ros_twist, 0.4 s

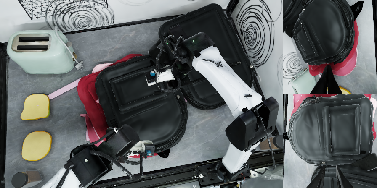R 346 -147 165, -4 24 -97, 99 11 -1, 29. L 179 45 174, 37 -30 -88, -87 23 -45, 0. Camera 76 8 894, 32 -6 -95, -18 -98 0

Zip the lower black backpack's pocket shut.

right_twist: {linear: {x: 0.000, y: -0.001, z: 0.000}, angular: {x: 0.00, y: 0.00, z: 0.00}}
right_gripper: {position: 0.030}
left_twist: {linear: {x: 0.000, y: 0.002, z: 0.002}, angular: {x: 0.01, y: 0.00, z: 0.00}}
left_gripper: {position: 0.000}
